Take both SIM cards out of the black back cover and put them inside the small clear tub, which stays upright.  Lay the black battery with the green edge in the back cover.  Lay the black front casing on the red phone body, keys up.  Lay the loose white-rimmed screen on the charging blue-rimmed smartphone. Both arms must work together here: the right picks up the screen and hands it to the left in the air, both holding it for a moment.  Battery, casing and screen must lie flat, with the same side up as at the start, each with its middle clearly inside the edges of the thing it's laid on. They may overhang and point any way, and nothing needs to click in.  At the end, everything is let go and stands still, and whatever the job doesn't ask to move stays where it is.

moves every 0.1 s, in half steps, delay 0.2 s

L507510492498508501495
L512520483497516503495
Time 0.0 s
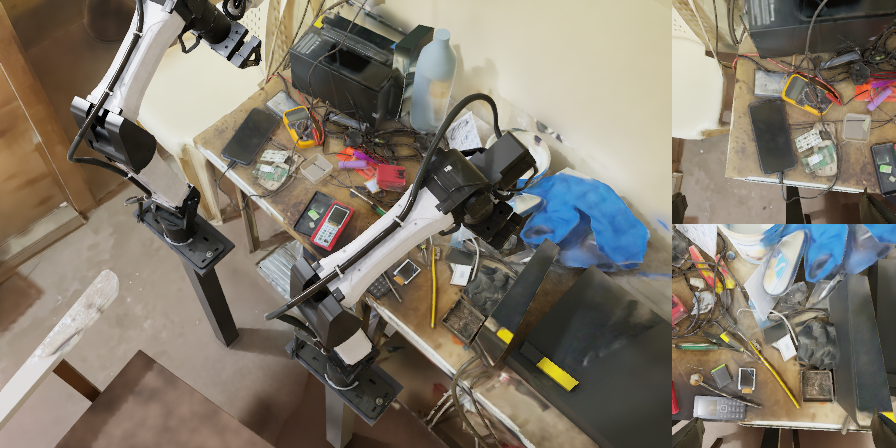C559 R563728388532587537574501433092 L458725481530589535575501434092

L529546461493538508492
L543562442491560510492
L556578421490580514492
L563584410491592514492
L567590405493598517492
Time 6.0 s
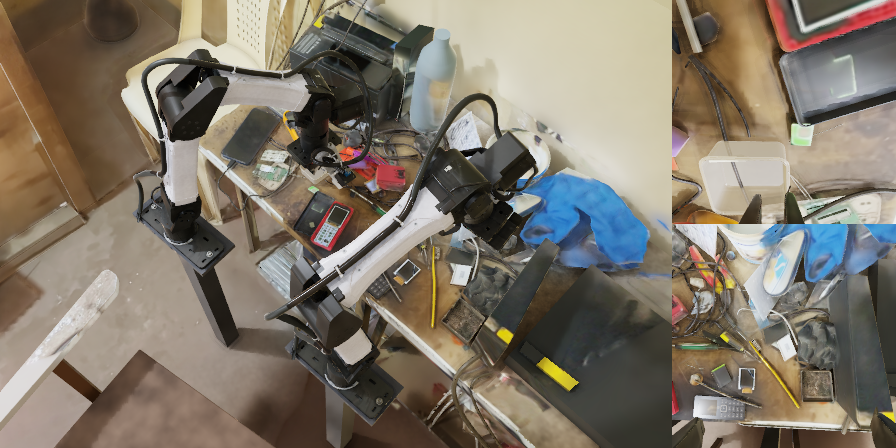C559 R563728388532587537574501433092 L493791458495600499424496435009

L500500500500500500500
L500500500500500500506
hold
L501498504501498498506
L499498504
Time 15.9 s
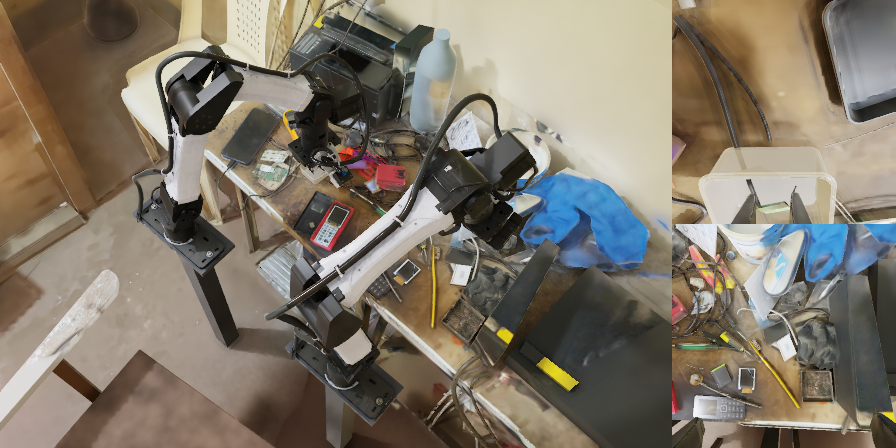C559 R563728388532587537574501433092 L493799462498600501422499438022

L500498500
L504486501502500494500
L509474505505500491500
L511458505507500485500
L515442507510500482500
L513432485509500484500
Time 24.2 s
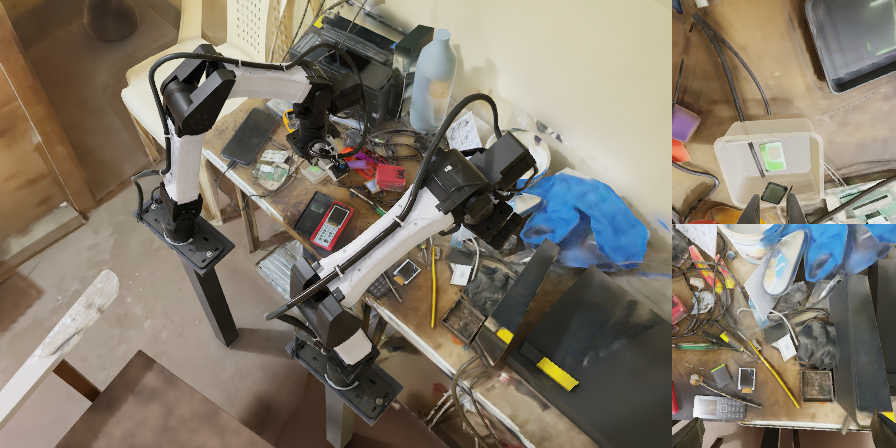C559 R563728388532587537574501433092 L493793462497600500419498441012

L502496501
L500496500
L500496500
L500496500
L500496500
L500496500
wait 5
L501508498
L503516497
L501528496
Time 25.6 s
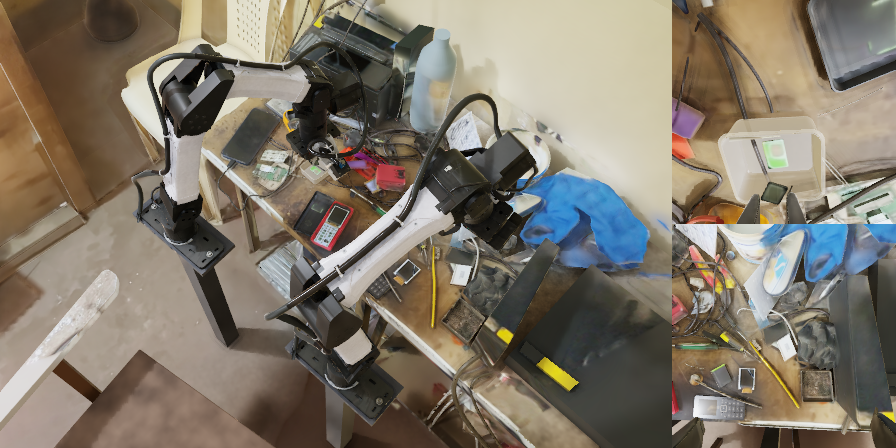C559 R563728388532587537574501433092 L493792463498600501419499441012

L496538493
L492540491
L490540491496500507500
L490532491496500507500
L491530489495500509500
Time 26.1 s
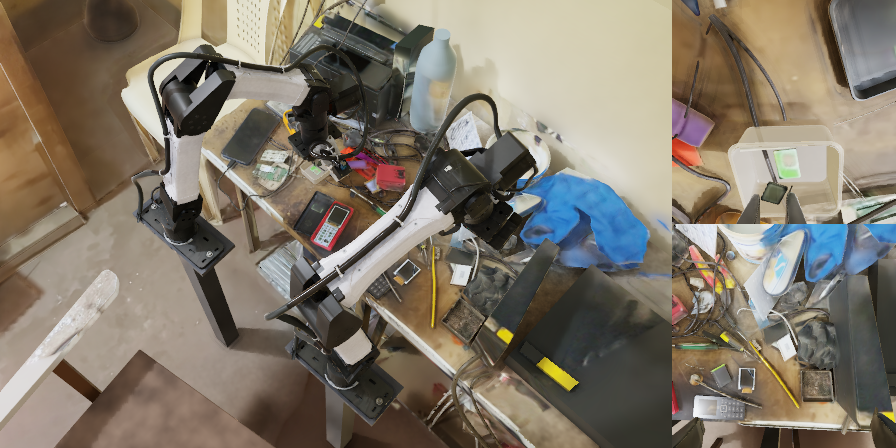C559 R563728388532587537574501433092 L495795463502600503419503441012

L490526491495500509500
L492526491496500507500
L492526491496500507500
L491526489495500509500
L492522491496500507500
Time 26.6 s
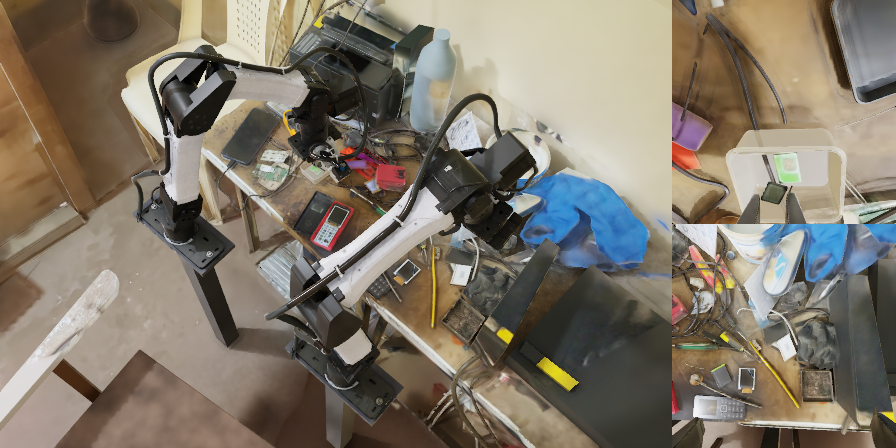C559 R563728388532587537574501433092 L494796463502600503419503441012

L494514494496500505500
L497506497
hold
hold
hold
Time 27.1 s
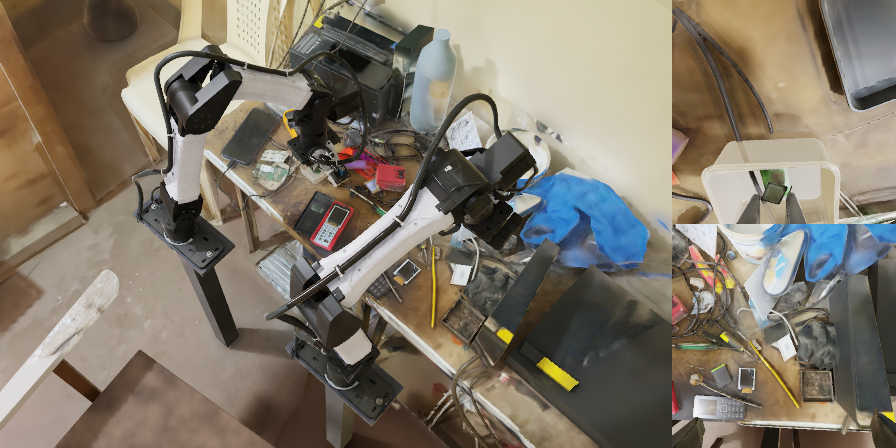C559 R563728388532587537574501433092 L493798463499600501419499441012

hold
R494512505498488501495 L501498498500498500514
R487526509495476503495 L501498498500498500506
R471562520487444509492
R455586530484414512492
R443608541478386510492 L506484502504500495500
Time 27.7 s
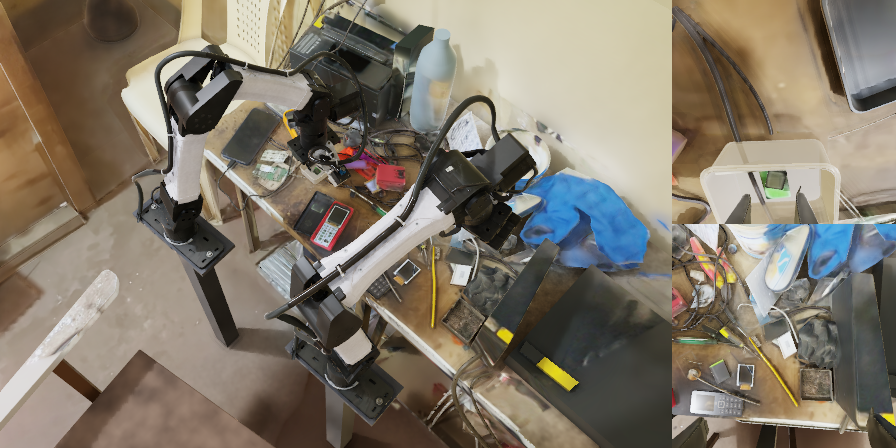C559 R562732388526589536580501440085 L493798463498600501420499440018

R436624552475368507492 L509472505505502491500
R432630552474358503492 L513456506509502486500
R431630548473356498492 L516440509510502480500
R432628544473354492492 L509410505505500489500
R436630539475354486492 L496394499499498502500
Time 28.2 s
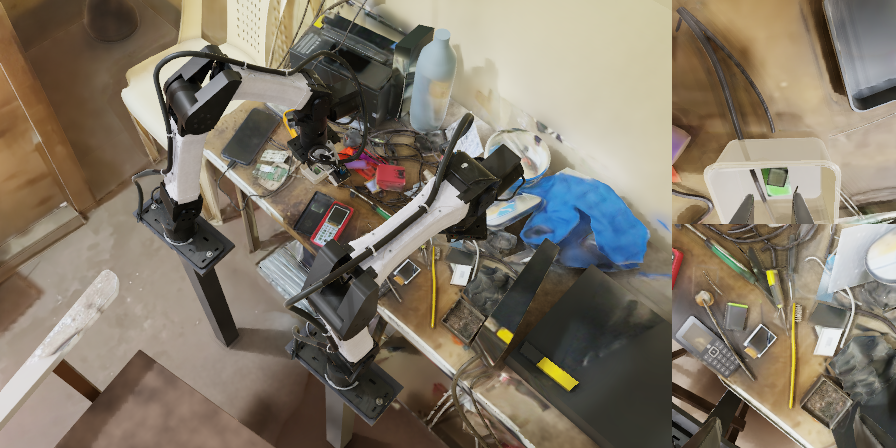C559 R551756396494596526599503512069 L494796463501600503420503440018

R440632532475356478492 L486400510499460502500
R444634527475358473492 L478412525504420495500
R453626517478378475492 L460432529506386494500
R464620508482400478494 L452440535509368490500
R483592495486436485500 L448446532511360491500
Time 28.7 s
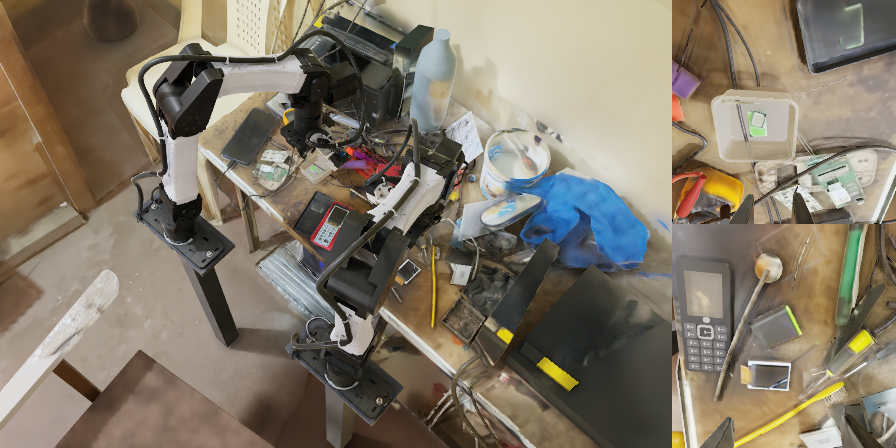C559 R538783408493600505551499586054 L487783463493600497440494420018

R491570487488464492500 L439452527508358494500
R498540487490482497500 L432460523505356497500
R495522490492490498500 L430464523503354497500
R494514492494492498500 L431466521505354497500
R494512492496494501500 L431464521505354497500
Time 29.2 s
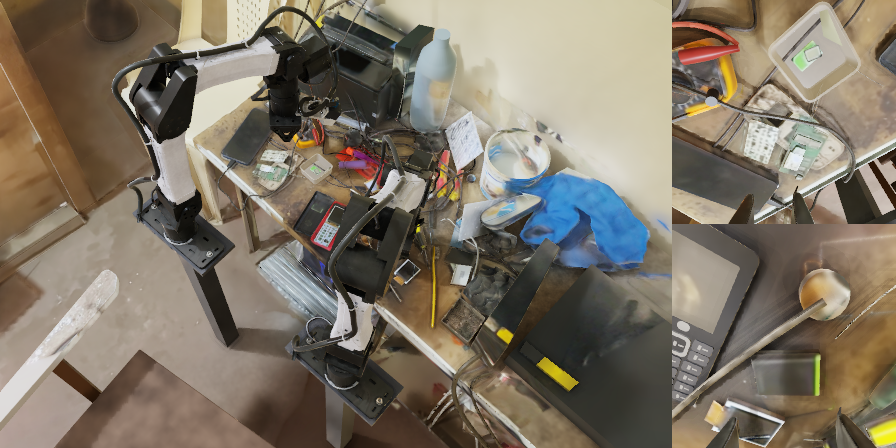C559 R536795408498600500527501596052 L474776469497600497523498403018

R496512493496494501500 L433464519505354497500
R495510494496496501500 L432466519505354497500
R495510494 L436468518505364497500
R497506497 L441470515505372497500
R499504498 L455476511505400497500
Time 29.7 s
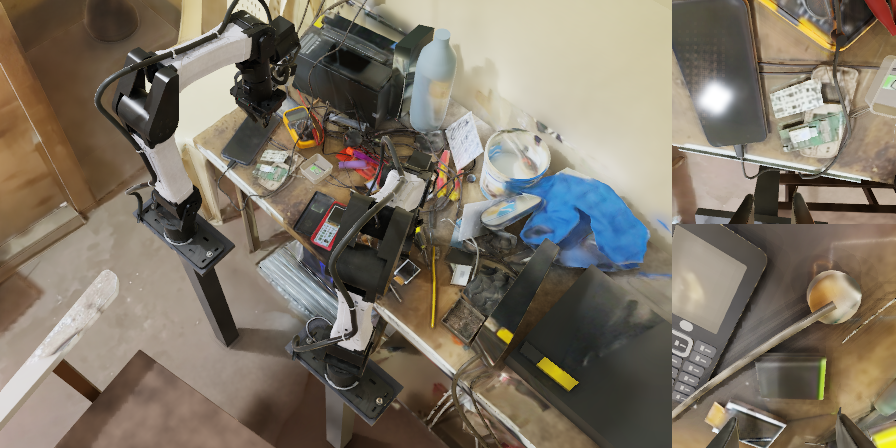C559 R536796407498600498525502597052 L460770473499600496591500459018

L469478507505426497500
L480482502505456497500
L489484501505474497500
L494484500506486495500
L494484500506492495500
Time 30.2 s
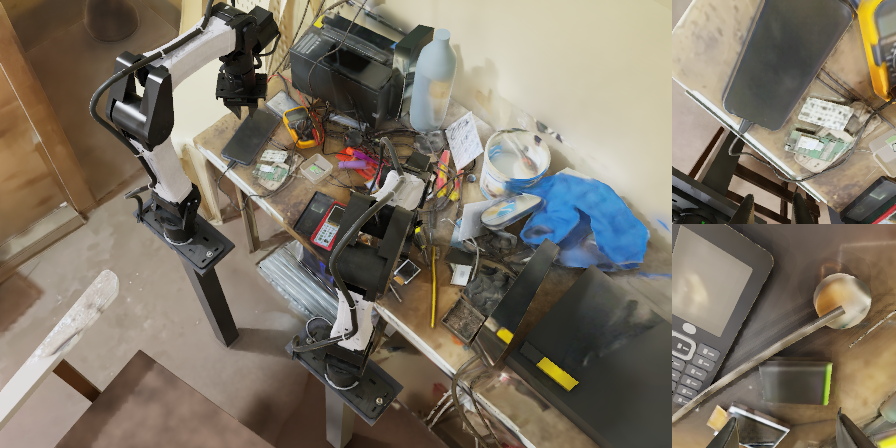C559 R536796407498600498525503597052 L455769474499600496600501502018

L494484500505496497500
L494486500505496497500
L496488501
L498492501
hold
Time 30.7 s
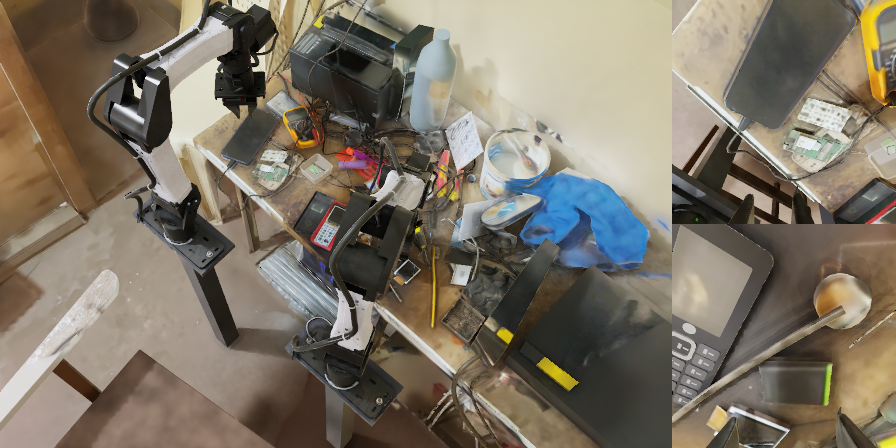C559 R536796407498600498525503597052 L454767474501600498600499506018

hold
hold
R499506502
R501514504502500499500
R501522504
R502526501
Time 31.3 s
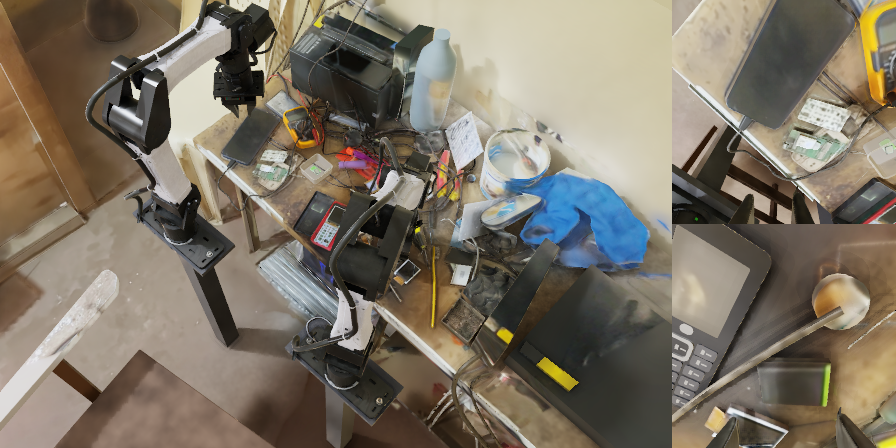C559 R536797408499600499525502597052 L454767474501600498600499506018

R501522498
R501518498
R501508498
hold
hold
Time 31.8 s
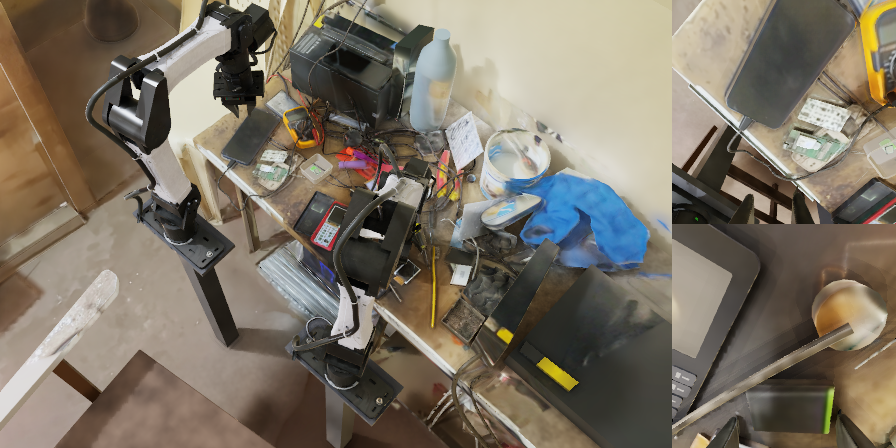C559 R536802408499600499525502597052 L454767474501600498600499506018

hold
R500500500500500500495
R500500500500500500495
R501500498500500500492
R501498498500500500492
R501498498500500500492
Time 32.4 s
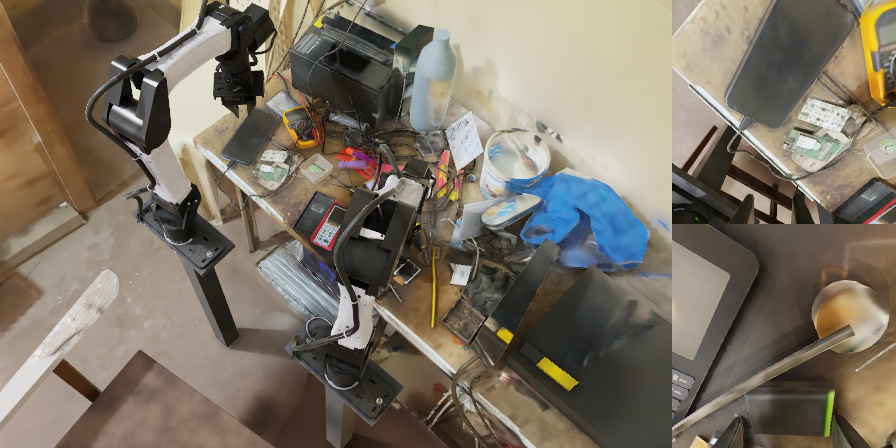C559 R536802408499600499525501597045 L454767474501600498600499506018

R501498498500500500492
R503486505505500497495
R504476507509500497495
R506460514517500493506
R509444519522500490500
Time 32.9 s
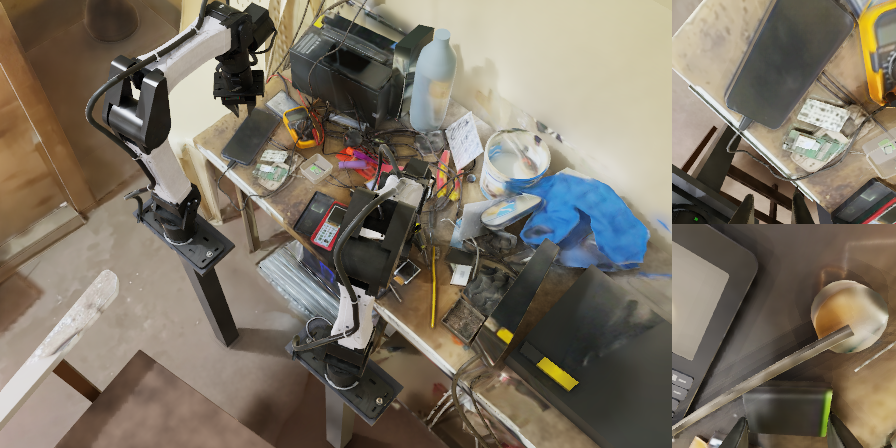C559 R536802408499600499525501597042 L454767474501600498600499506018

R493434529517502493500
R475434534509504497500
R437446556504510499500
R410456581507520498500
R388470587504528501500
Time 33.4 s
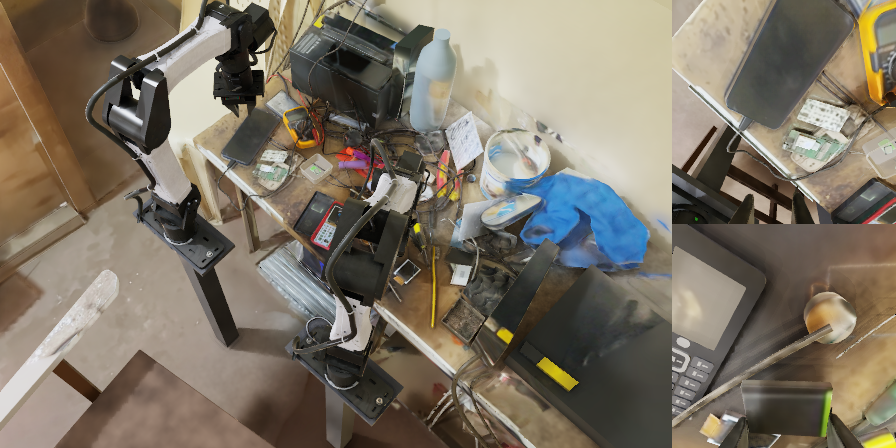C559 R531794411501600503522497597042 L454767474501600498600499506018

R383482581499534504500
R384484579498538506500
R384482584501538504500
R405496571501536504500
R423512560503532505500
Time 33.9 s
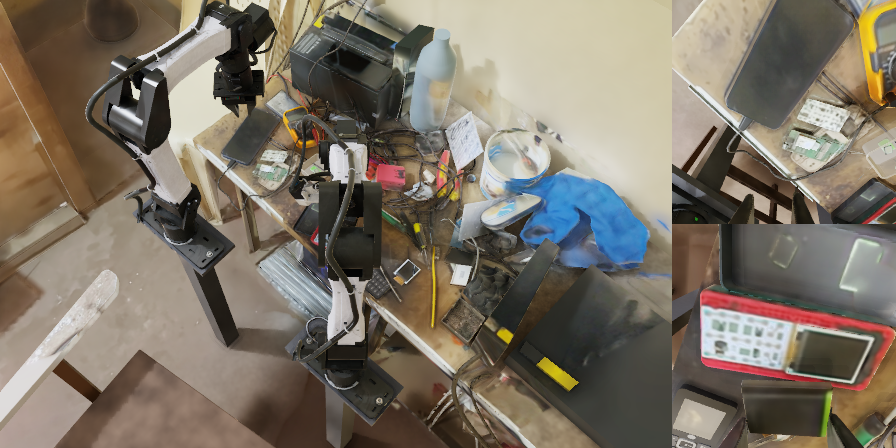C559 R506792425501600498530501595042 L454767474501600498600499506018

R455522537503524505500
R475522526505518506500
R487508523506512506500
R490502514503508505500
R491500508501506504500
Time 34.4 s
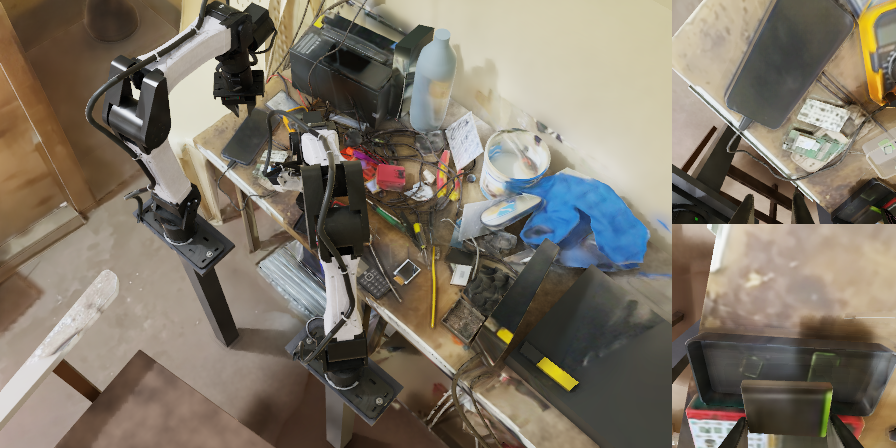C559 R497796431501600498540501592042 L454767474501600498600499506018

R491498508501506504500
R491498510503504505500
R491496510503504505500
R491496508
R493496508
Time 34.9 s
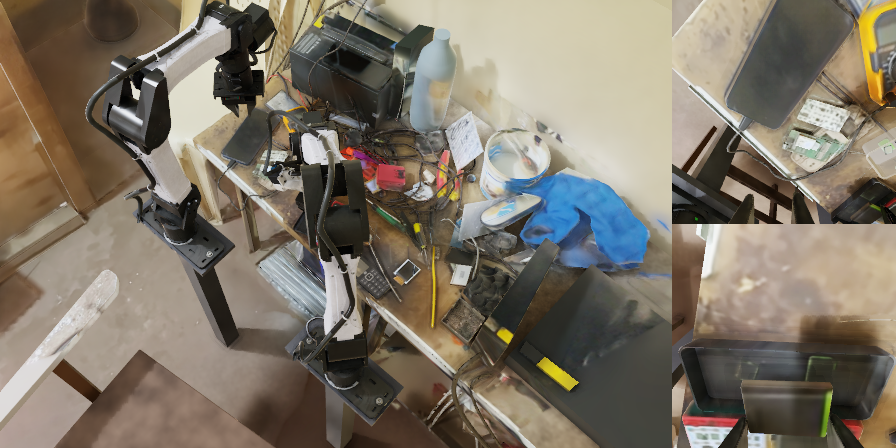C559 R497797431501600498542502591042 L454767474501600498600499506018

R495496509
R497496510
R498494508
R498494506
R499496504
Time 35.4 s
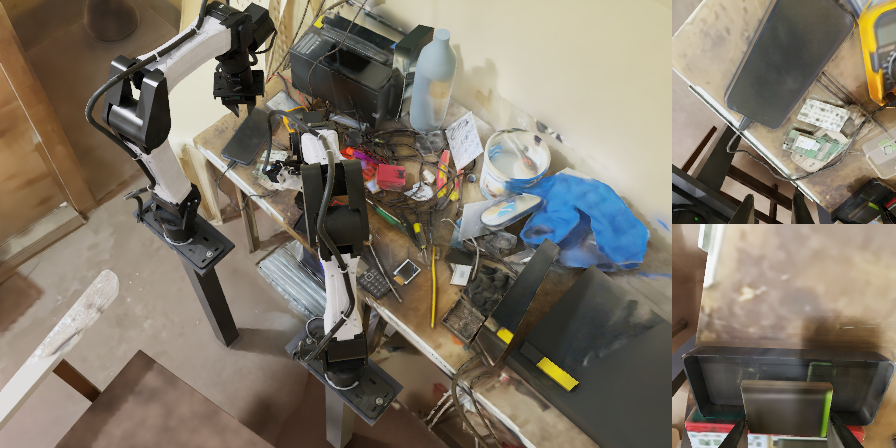C559 R496797431499600498543502590042 L454767474501600498600499506018

R501498504
R499498502
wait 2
R500510500
R498520499500502500500
R499526496
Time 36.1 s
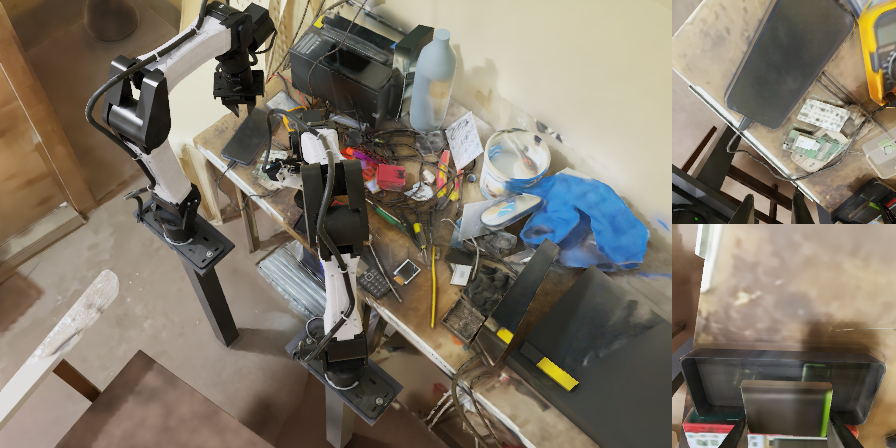C559 R496797432499600500543501590042 L454767474501600498600499506018

R500532487
R504530480492502498500
R503524476492500498500
R504522474492500498500
R505520476492500498500
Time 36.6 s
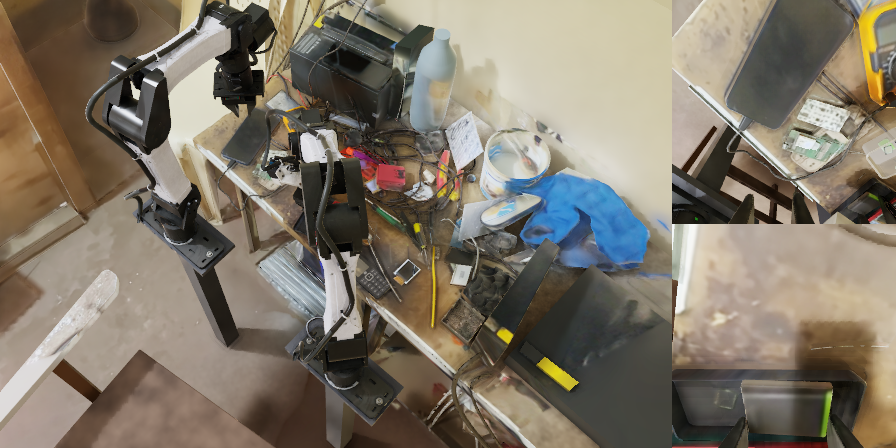C559 R495798435498600503543498590042 L454767474501600498600499506018

R505518476492500498500
R505516476492500498500
R505512483494500498500
R504508489
R503506490
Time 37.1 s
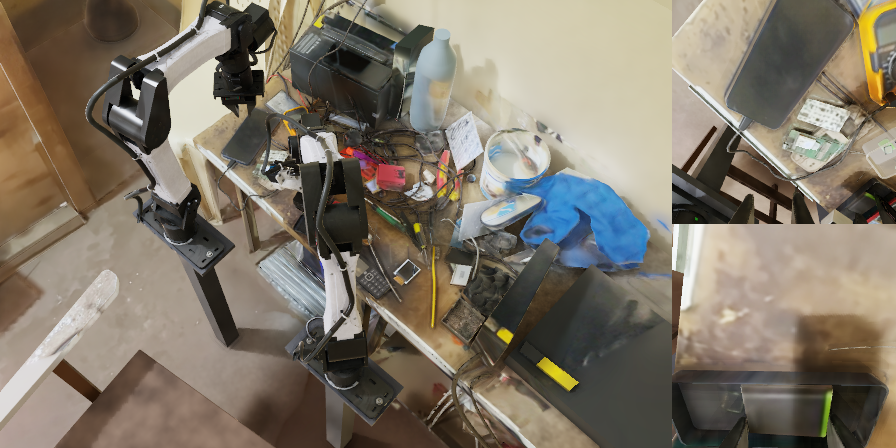C559 R496800433499600501543500590042 L454767474501600498600499506018

R503506490
R503506490
R503506490
R503506490
R503504490
R502504492
R502504492
R502502494
R502502494
R502502494
R504502495
R504502495
R502502494
R501502496
R503502497
R503502497
R503502497
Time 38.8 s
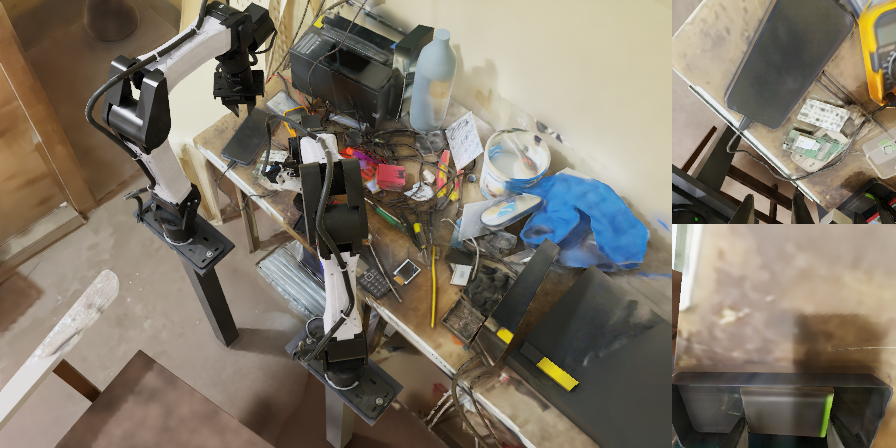C559 R496800433498600501543499590042 L454767474501600498600499506018

R501502496498500499514
R501502496498500499514
R500496508502500501508
R502496513
R501484517508502500500
R500470521512502502500
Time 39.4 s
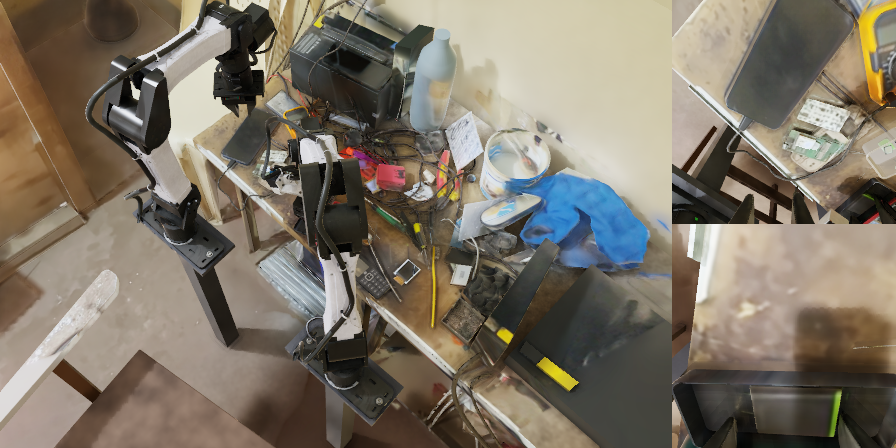C559 R496801431499600498543502590055 L454767474501600498600499506018

R499454523516502503500
R500440527522502503500
R511424512520506502500
R521416492516512503500
R543432448510524503500
R564454419506536502500
R577466398502544501500
R578470396502546501500
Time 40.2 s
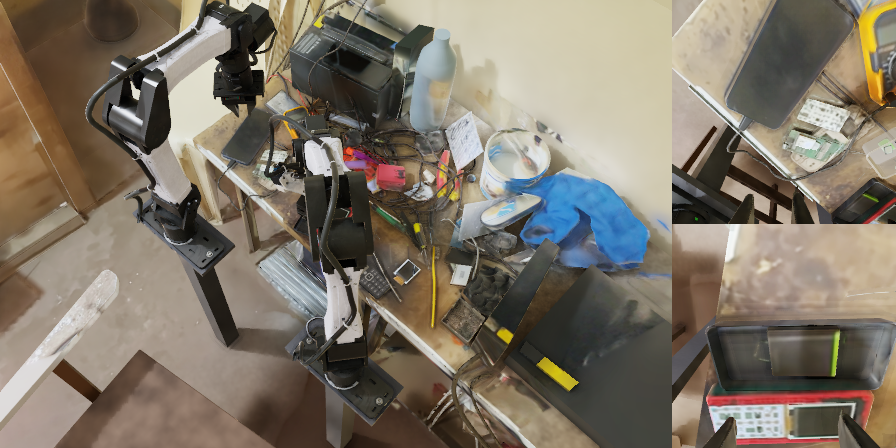C559 R501793422499600501550500587055 L454767474501600498600499506018

R566488414504540501500
R554506433506534502500
R531518466506522502500
R514518496508512500500
R504504514510506501500
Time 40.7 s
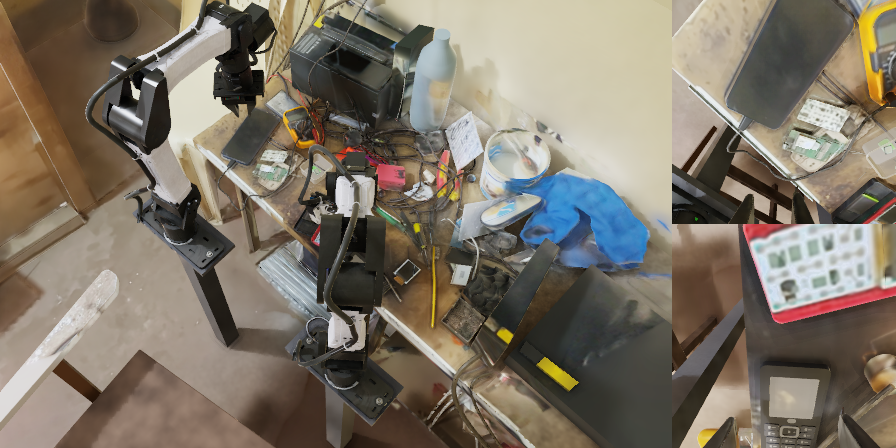C559 R514795400499600495569504572055 L454767474501600498600499506018

R504494516510506501500
R504490516510506501500
R504490516508504500500
R504488516508504500500
R503488518508504500500
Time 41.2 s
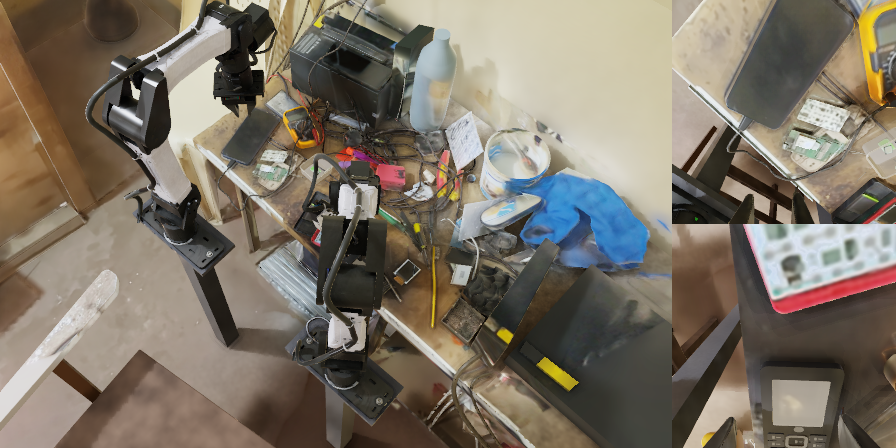C559 R514797400499600496570504572055 L454767474501600498600499506018

R504488516508504500500
R502488515508504500500
R500488513508502500500
R498490512506500502500
R500492508
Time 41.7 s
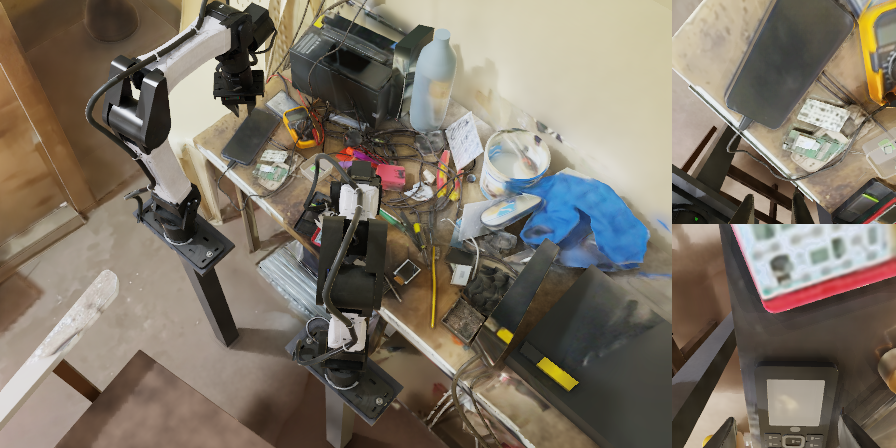C559 R515796401499600498571502570055 L454767474501600498600499506018

R498494508
R498496508
R496496505
R498498501
hold
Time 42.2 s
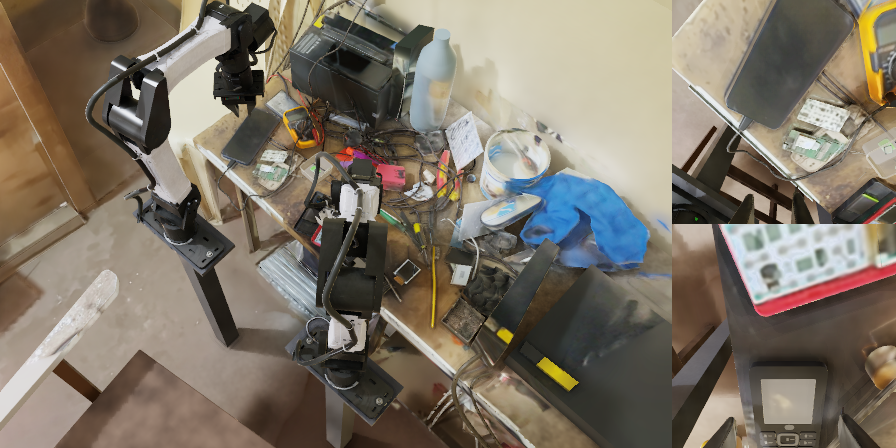C559 R515796402499600500571501570055 L454767474501600498600499506018

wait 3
R500510500
R500516500
R501528496
R501538490
R500542481492500500500
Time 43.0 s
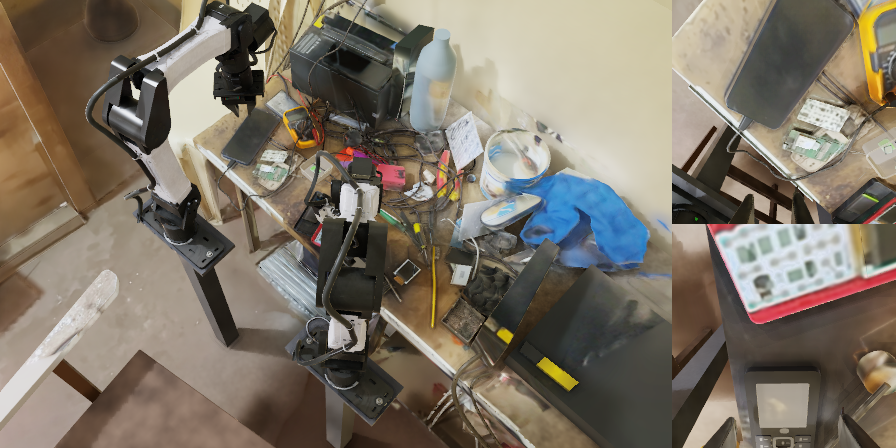C559 R515795404499600503571498570055 L454767474501600498600499506018

R499544470487500500500
R499536470487500500500
R498530472488500498500
R497526474490500499500
R499524475490500499500
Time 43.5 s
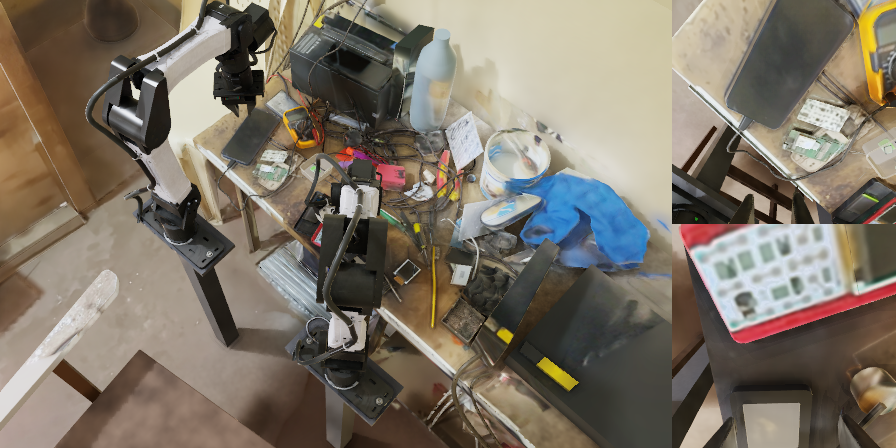C559 R515798405499600504571498570055 L454767474501600498600499506018

R500524473490500499500
R500524473490500499500
R500520479490500499500
R502512488
R502504494
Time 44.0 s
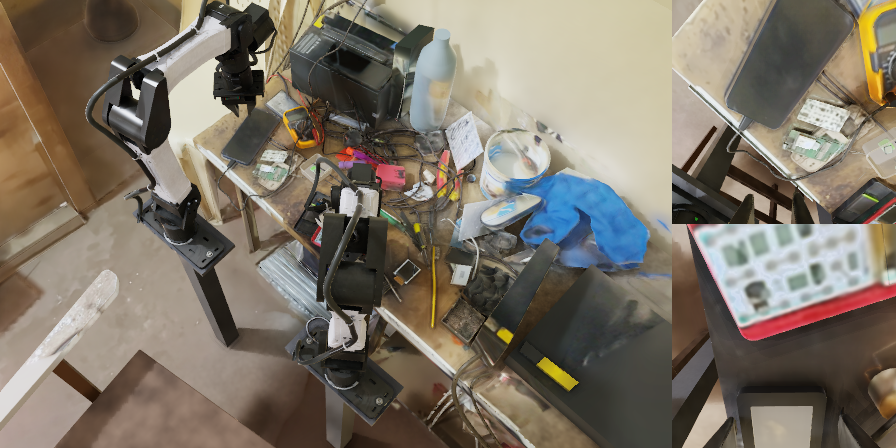C559 R515801402499600501571501570055 L454767474501600498600499506018

R503500497
hold
hold
R501500498500500500495
R500500500500500500495
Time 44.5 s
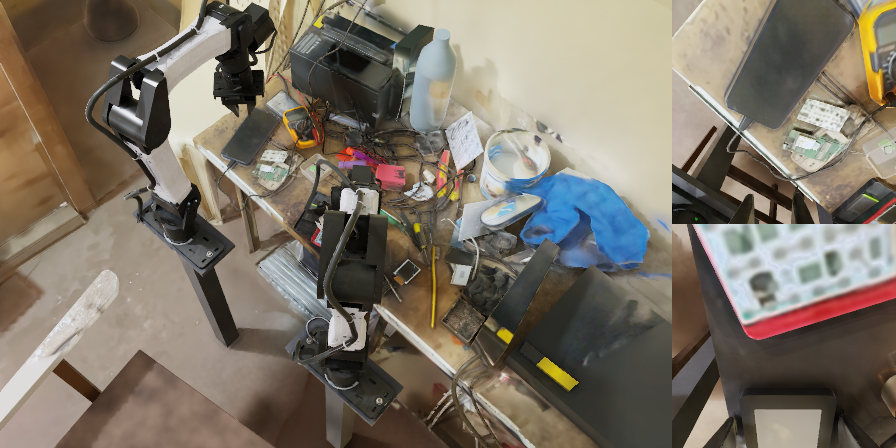C559 R515801402499600499571501570055 L454767474501600498600499506018

R500500500500500500492
R500498500500500500492
R500498500500500500492
R500498500500500500495
R491498510502502501495
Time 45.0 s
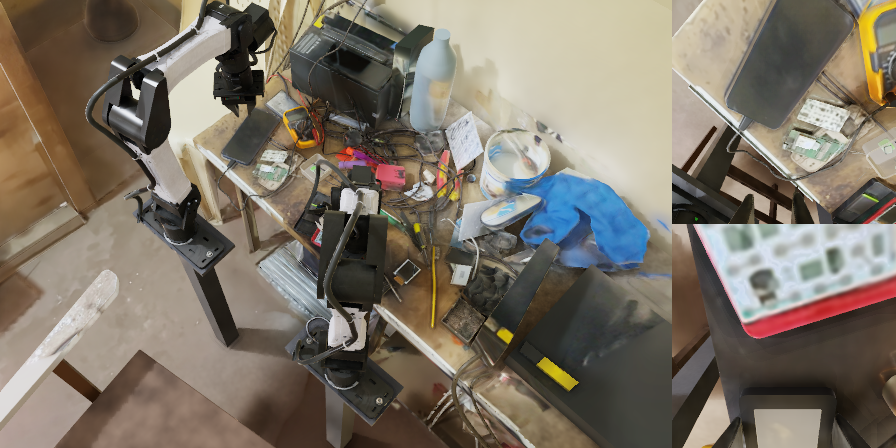C559 R515801402499600499571501570047 L454767474501600498600499506018

R480498519502502501506
R470498522500508500500
R462498528502512501500
R470498524501512502500
R480498519503510503500
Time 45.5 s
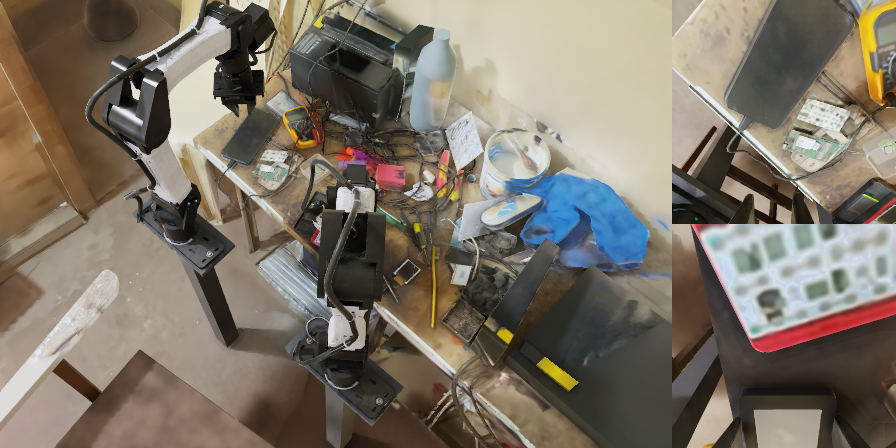C559 R513801403501600499572500569047 L454767474501600498600499506018

R486498517503506505500
R487498515
R486498517
R487498515
R490498514
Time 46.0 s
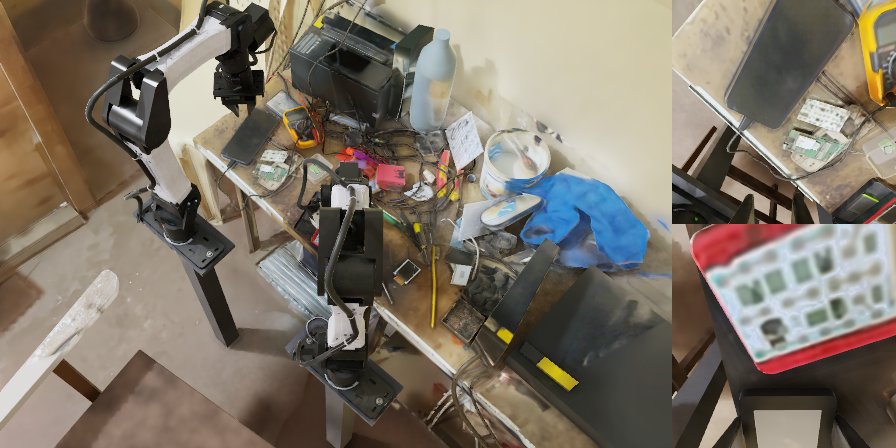C559 R512801403501600498575500566047 L454767474501600498600499506018

R490498512
R493498508
R494498506
R495498503
R497498503
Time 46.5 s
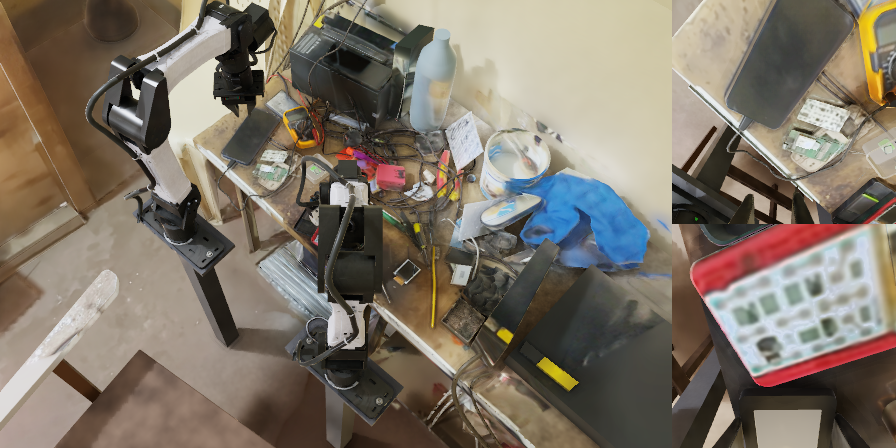C559 R511801405500600499575501566047 L454767474501600498600499506018

R497498503
hold
hold
hold
R497498495501490498500
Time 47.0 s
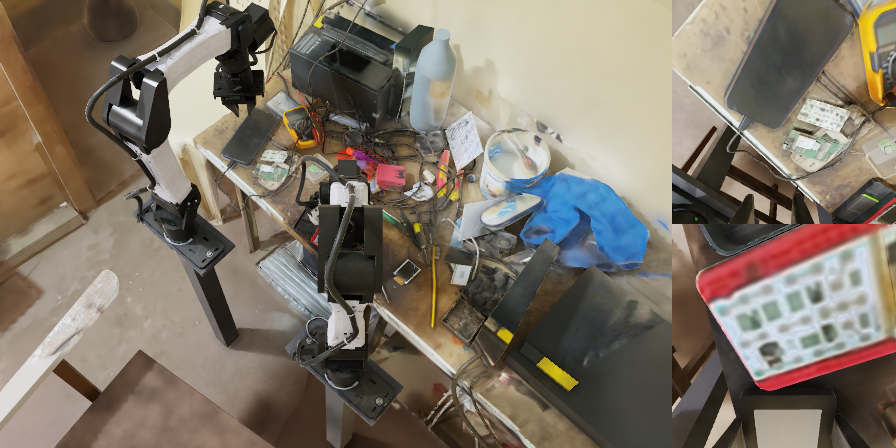C559 R510801405499600499575501566047 L454767474501600498600499506018

R497498489501480498500
R494498479501462498500
R495498467499450498500
R499500456499440496500
R504502451500438494500
R500504458500436494500
R494506471499434496500
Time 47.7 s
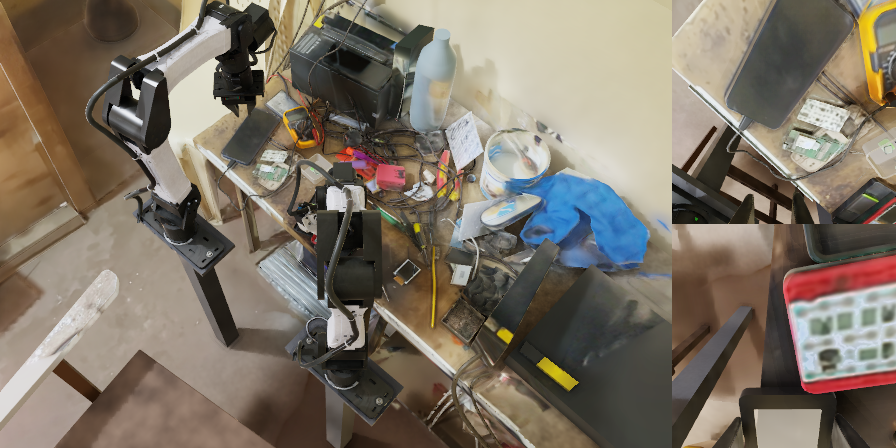C559 R507801402497600500555502584047 L454767474501600498600499506018

R491506487499444496500
R491506495499456498500
R490506493499470498500
R490504493499480498500
R494504492499488498500
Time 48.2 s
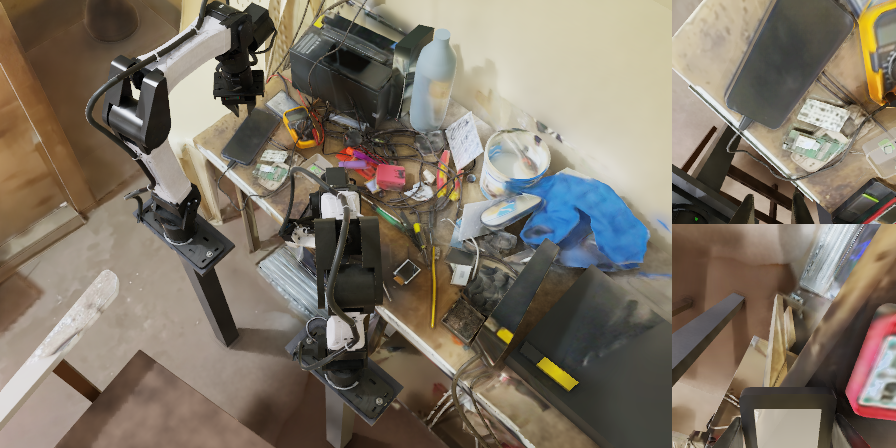C559 R504801402496600500527501596047 L454767474501600498600499506018

R500504492497494497500
R505504491
R506504494
R506504494
R506504494
R506502494
R506502494
R506502494
R506502495
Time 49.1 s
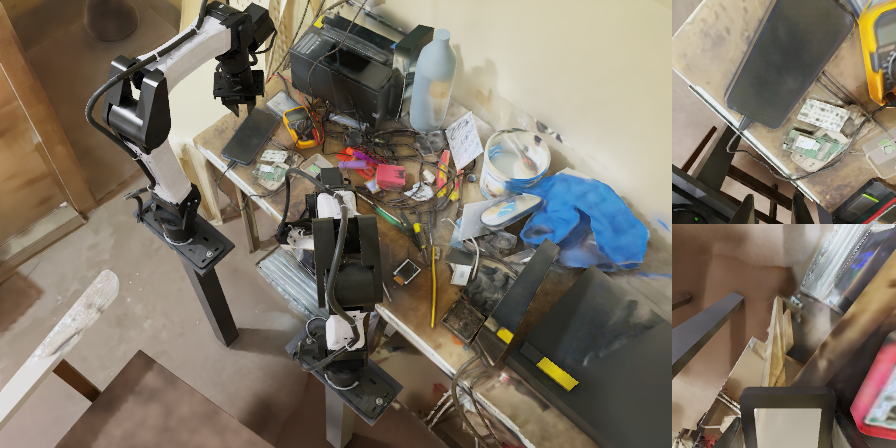C559 R503802402496600500523501597047 L454767474501600498600499506018

R506502495
R506502495
R505502497
R503502497
R503502497
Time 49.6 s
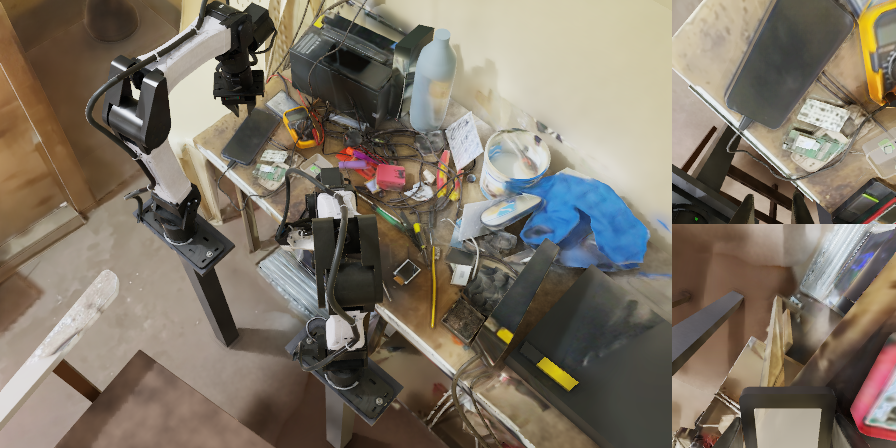C559 R503802402496600500521501598047 L454767474501600498600499506018

R503502497
R503502497
R503502497
R501502496
R501502496
R501502496
hold
R502494499502502507500
R502488499504504514500
R502480501507506525500
R501470502510506535500
R494462505514504542500
R489460507517504547500
R488458507519502548500
R488458507519502548500
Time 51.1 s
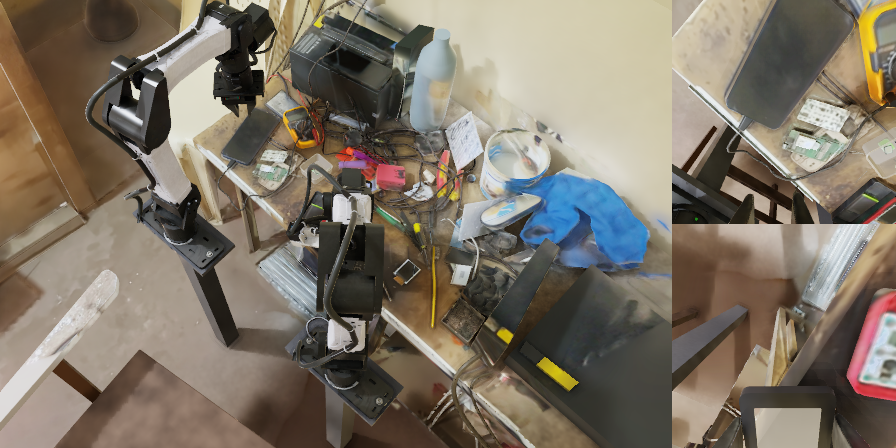C559 R506799401482598503529503596047 L454767474501600498600499506018

R488458505521502548500
R491458503523502549500
R491464495521500540500
R492468491520498531500
R491474487518496524500
